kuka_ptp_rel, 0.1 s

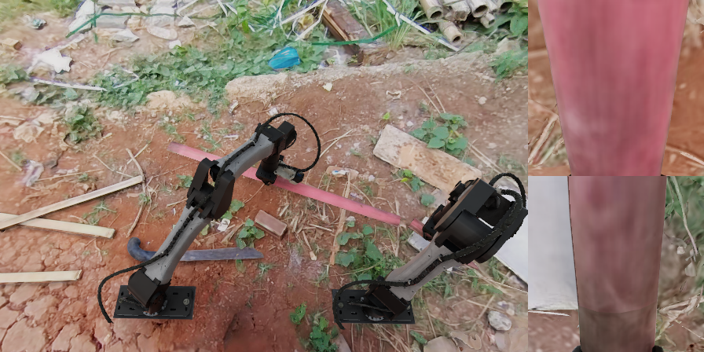R joints -45 111 60 -39 1 87, 223 -516 95, -1 -1 -100, -75 66 0, 37. L joints -37 159 141 -72 -1 74, 419 -13 82, 2 1 -100, -94 35 -1, 43. Camera -116 -10 1044, 49 2 -87, 2 -100 -1

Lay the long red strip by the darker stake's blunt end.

R: PTP_REL {A1 1.93, A2 -1.16, A3 -1.67, A4 0.48, A5 0.01, A6 0.28}
R: GRIP(0.0)
L: PTP_REL {A1 1.47, A2 -2.23, A3 -4.41, A4 2.13, A5 0.07, A6 1.23}
L: GRIP(0.0)
